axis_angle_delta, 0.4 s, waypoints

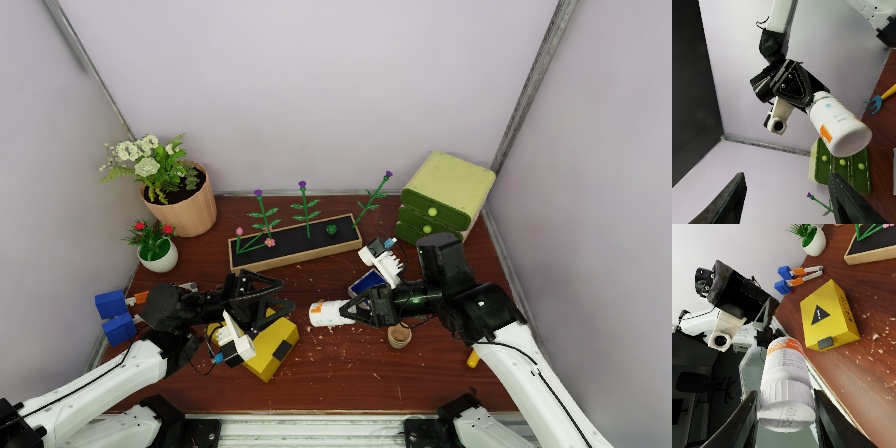R 161 -85 305, 5 91 -42, 52 -38 -76, 41. L 174 39 326, 5 -98 19, -9 -19 -98, 63. Camera -113 -69 877, 64 2 -77, 0 -100 -2

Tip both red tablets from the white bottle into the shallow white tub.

right position: -0.6 -2.0 -7.4; rotation: -0.85 0.45 -0.26 25.5; gripper: 3.4
left position: 1.3 -0.4 -1.7; rotation: 0.09 0.99 -0.06 22.8; gripper: 6.4
